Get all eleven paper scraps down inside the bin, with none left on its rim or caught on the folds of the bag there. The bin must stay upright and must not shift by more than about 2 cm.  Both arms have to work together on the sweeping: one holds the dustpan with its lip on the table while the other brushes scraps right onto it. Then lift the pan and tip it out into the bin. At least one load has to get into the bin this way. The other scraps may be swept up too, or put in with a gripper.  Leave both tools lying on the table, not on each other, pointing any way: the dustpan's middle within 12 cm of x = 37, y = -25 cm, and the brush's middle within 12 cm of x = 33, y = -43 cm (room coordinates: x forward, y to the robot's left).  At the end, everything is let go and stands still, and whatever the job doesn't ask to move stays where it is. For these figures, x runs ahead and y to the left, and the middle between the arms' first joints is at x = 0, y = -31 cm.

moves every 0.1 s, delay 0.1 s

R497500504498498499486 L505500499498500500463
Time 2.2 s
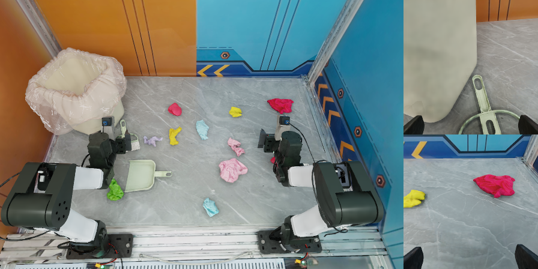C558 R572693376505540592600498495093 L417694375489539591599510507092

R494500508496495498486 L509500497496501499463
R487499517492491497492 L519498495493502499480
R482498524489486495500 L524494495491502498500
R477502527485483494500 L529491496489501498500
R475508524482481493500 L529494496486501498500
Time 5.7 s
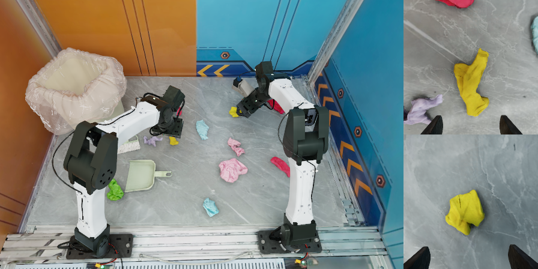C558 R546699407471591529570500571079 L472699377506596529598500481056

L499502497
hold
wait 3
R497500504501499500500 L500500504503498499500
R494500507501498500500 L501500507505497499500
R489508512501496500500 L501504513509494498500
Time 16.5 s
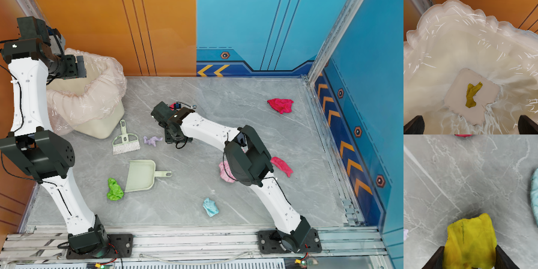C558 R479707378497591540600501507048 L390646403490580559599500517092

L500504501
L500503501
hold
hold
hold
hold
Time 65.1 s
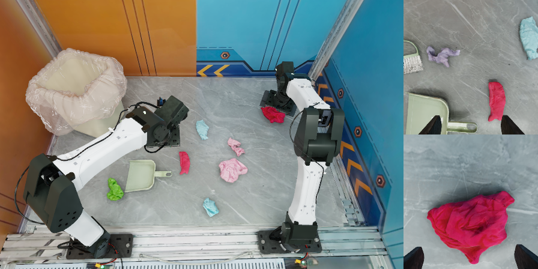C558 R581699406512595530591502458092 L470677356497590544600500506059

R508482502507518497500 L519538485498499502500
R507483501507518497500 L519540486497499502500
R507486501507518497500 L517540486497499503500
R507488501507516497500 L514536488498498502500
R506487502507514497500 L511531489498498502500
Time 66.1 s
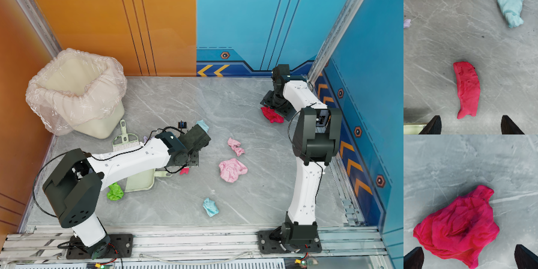C558 R583701404523593528574502433092 L486694347503591542600496500059

R503489503504506497500 L496520493497498505500
R503490503504506497500 L497521492497498505500
R503491503504506497500 L497521491497498505500
R504492503504506497500 L497521491497498505500
R504492503503505497500 L495519493497497505500
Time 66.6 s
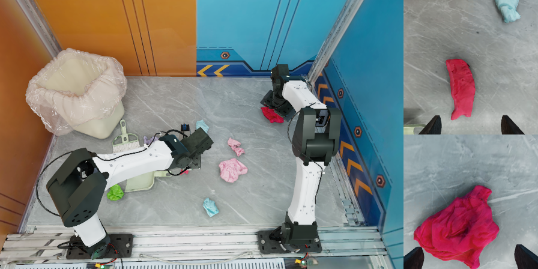C558 R583701404525593528571503430092 L488697346504591542600496499059

R503492503503504497500 L493516495497497505500
R503492502503503497500 L491515495497497505500
R503492503503503497500 L490513495497497505500
R503492502502502498500 L490513495497497505500
R502493502502502498500 L490513495497497505500
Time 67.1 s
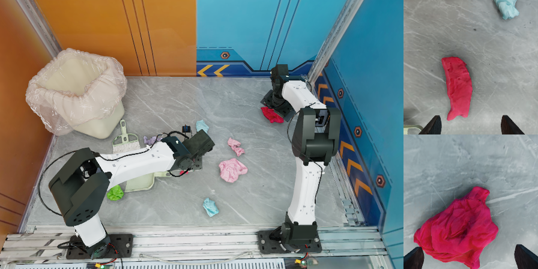C558 R584701405526592528569502428092 L489698346505591542600495499059

R502493502 L491512495497498505500
R501493502 L492509496498499505500
R500494502 L494504498499499503500
R500494502 L496501499
R500494502 L497500500
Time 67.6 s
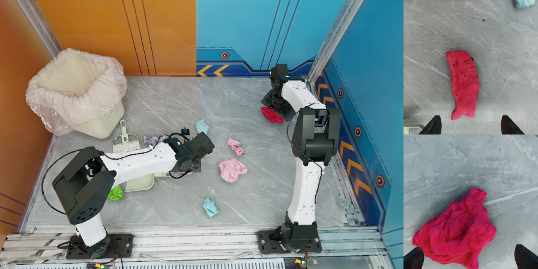C558 R584700404528592528568502427092 L487701345501592539600499501059

R500494502 L498499501
R500495502
R500496501
R500498500
hold
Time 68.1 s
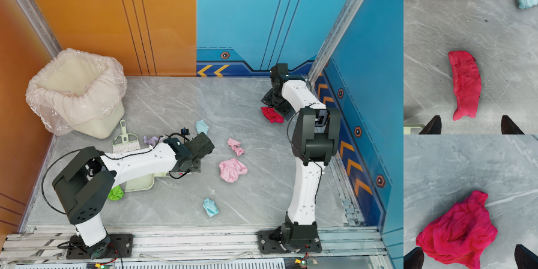C558 R584699405528591529568502427092 L486701345500592539600499502059

hold
R501499500500503500500 L500500507
R502498501500506500500 L498501514
R504498503499512500500 L498507519501501500500
R506502503498517500500 L498513523
R508512501495522500500 L502519520
R509526495491524501500 L505523515502502498500
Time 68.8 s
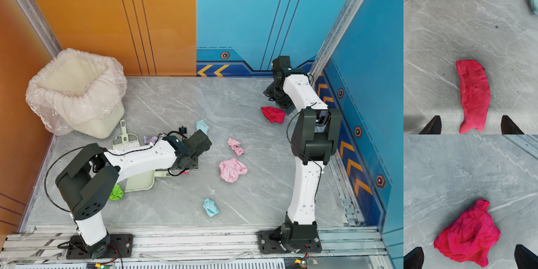C558 R585692409531590532560508420092 L484705348497592539600502503059

R509533491489525501500 L507523510502502498500
R509533488490525501500 L506524507502502498500
R510535487491524500500 L505515506502502497500
R510539487491523500500 L505507506502502497500
R508544488491517500500 L504503505
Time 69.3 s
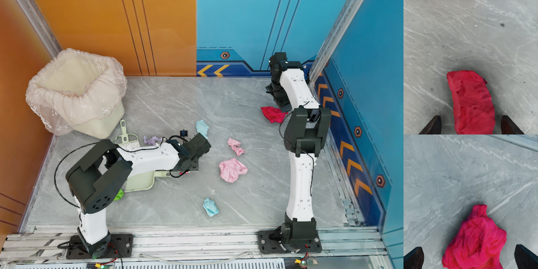C558 R588695411536591521535508407092 L484712350498592540600501502059

R506545488492512499500 L502503503
R505542487492507499500 L501503503
R504535489493505499500 L501503502
R504533493494503499500 L501503502
R504533494494502499500 L501503501
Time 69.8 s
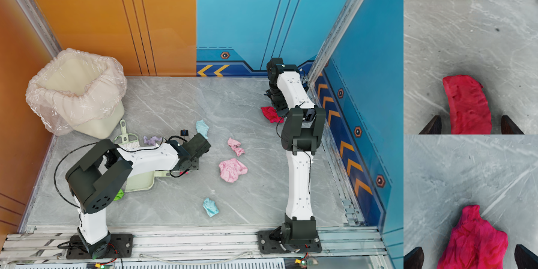C558 R588702410537592514524506403092 L485712351500591541600500501059

R504536493494501499500 L501503500
R504536492493501499500 L500503499
R503536492493501499500 L500503499
R503533494494501499500 L500502499
R503532493494501499500 L500502499
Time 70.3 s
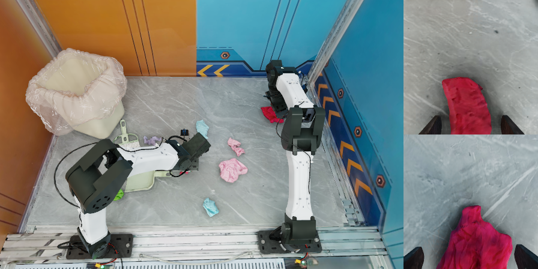C558 R588704410537592514523506403092 L485712352500591542600500500059

R503532491493501499495 L500503499499500500495
R503531491493501499495 L500503499499500500495
R504529491493501499494 L501503498499500500494
R504529491493501499494 L501503498499500500494
R503529490493501499494 L501503498499500500494
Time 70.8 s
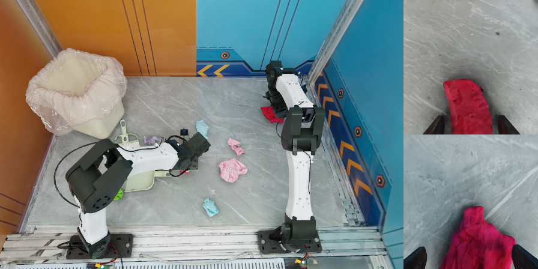C558 R588706411537591515523507403085 L485712352500591542600500501052

R502526491493501499494 L501503497499500500494
R502516494496501499494 L501503497498500500494
R502505498499500499494 L501503497498500500494
R500502500500500501494 L501503497498500500494
R499501500500500501494 L501503497498500500494
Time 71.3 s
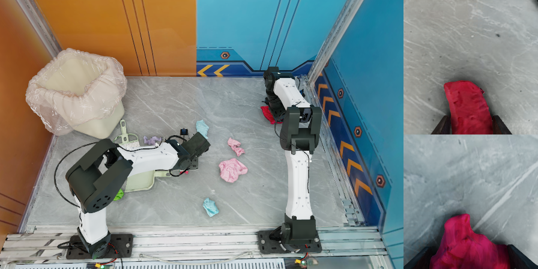C558 R589712409539591510523501403074 L485712353500591542600500501041

R499501499500500501494 L501503496498500500494
R499501499499500501494 L501503496498500500494
R499502499499500501494 L501503496498500500495
R499501499499500501494 L501503496498500500507
R499501499499500501494 L501503496
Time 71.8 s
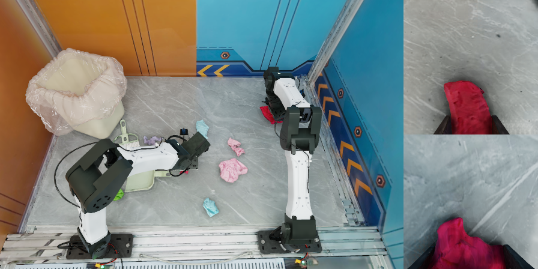C558 R589712409540591510523501403066 L485712353499591542600500501039

R499501500500500501495 L501503496
R499501500500500501507 L501503496
L501503496
L501503496
R499495500 L501493496
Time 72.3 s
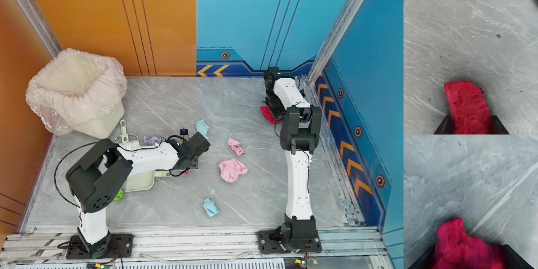C558 R589712409540591510523501403066 L485712353499591542600500501039

R499488500 L501483496
R498476500 L497463499
R499464500 L492443504501499500500
R494461496500498499507 L485433512504498500500
R489464492499496499500 L480427518507497499500
R485469487498495498507 L476430519508498499500
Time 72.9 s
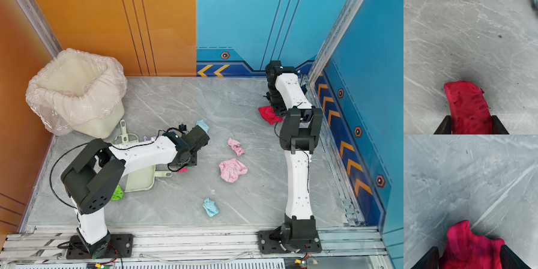C558 R588706410537592511523503403062 L483707352498593537600501502039

R487469490500496498500 L481447513507499500500
R482466491502494498507 L479451512507500501500
R500500500500500500500 L500500500500500500500
R500500500500500500507 L500500500500500500500
R501499503 L503499499
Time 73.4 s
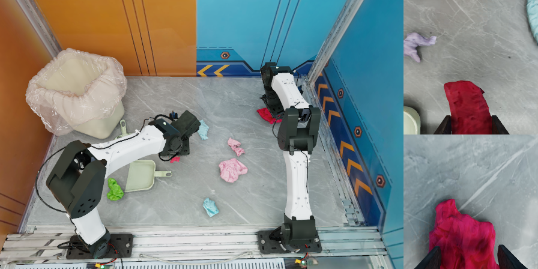C558 R584706406536593506526496403057 L477696356497593537600501505039

R502496501501500499507 L500493501
R502492502 L501487503504500499500
R503492502502500498507 L501486503505500499500
R503492502 L501486503505500499500
R503492502502500498507 L501486503505500500500
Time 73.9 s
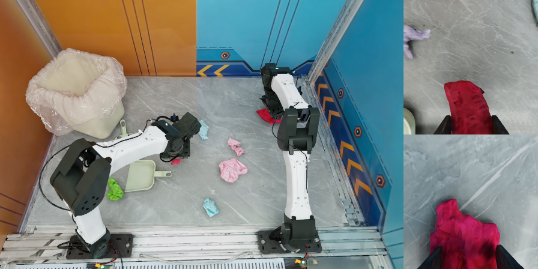C558 R583707406535594505526496403053 L477698356497594534600502505039

R503492502 L500487504505499500500
R503492502502500498507 L499487504505499500500
R503492502 L500487504504499499500
R503492502502500498507 L500489503504499499500
R503493501 L500492503
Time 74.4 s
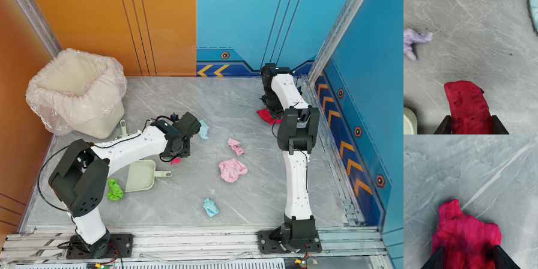C558 R583707406535593506526496403049 L477697356497593537600502505039

R502493501501500499507 L500497502
R501493500
R501493500501500499507
R501493500
R500494500501500500507
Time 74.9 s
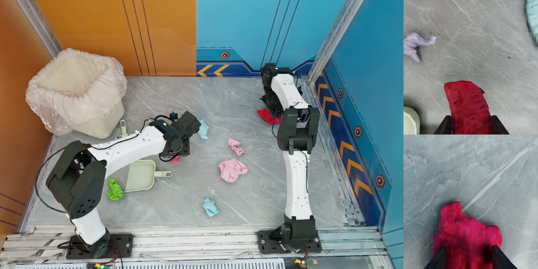C558 R584707406537593506526496403045 L477695356497592539600501506039

R499495500
R499498500500500500507
hold
R499501500499500500507
hold
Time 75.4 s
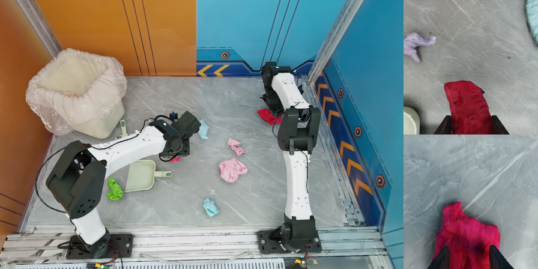C558 R584705406537593507526497403040 L477695356497592539600501506039

R499502500500500500507
R500506499
R500507498499500500507
R500505499
R500504500500500500507
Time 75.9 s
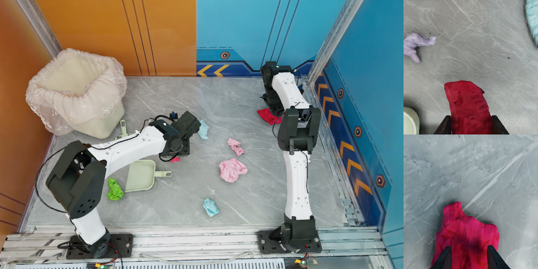C558 R584705406537593506526496403036 L477695357497592539600501506039

hold
R499500502500500500507
hold
R500500501500500500507
hold
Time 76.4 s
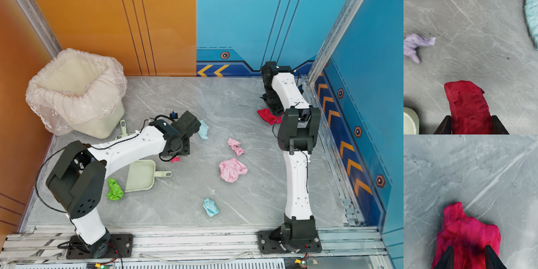C558 R584705406537593507526497403032 L477695357497592539600501506039

R500503499499500500507
R500503499
R500503499499500500507
R500503499
R500503499499500500507
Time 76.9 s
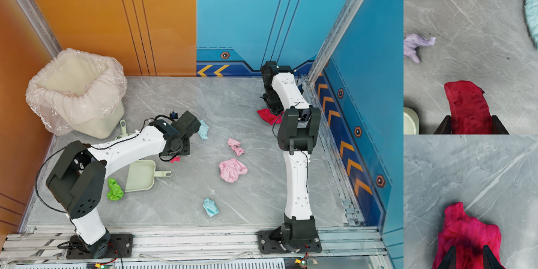C558 R584705406537593507526498403028 L477695357497592539600501506039

R500503499
R500502499499500500507
R500502499
R500502499499500500507
R500502500
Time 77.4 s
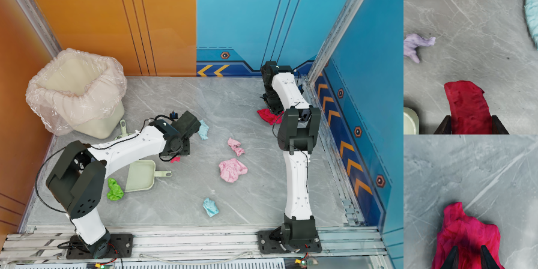C558 R584705406537593507526497403023 L477695357497592539600501506039

R500502500500500500507
hold
R500501500500500500507
hold
R500501500500500500507
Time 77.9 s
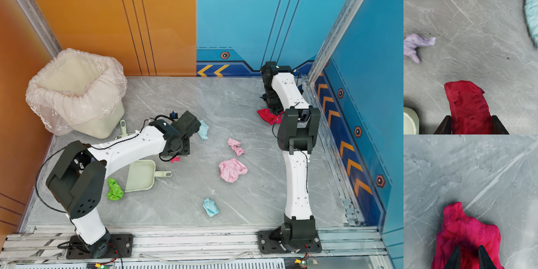C558 R584705406537593507526497403019 L477695357497592539600501506039

hold
R500501500500500500507
hold
R500501500500500500507
hold
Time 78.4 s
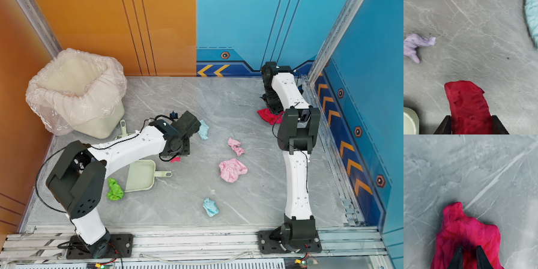C558 R584705406537593506526496403015 L477695357497592539600501506039

R500500500500500500507
hold
R500500500500500500507
hold
R500500500500500500507
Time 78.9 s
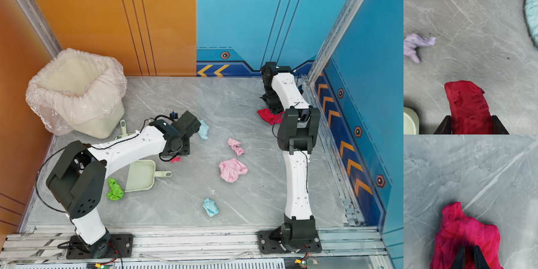C558 R584705406537593506526496403011 L477695357497592539600501506039

hold
R499500500500500500507
hold
R500500500500500500507
hold
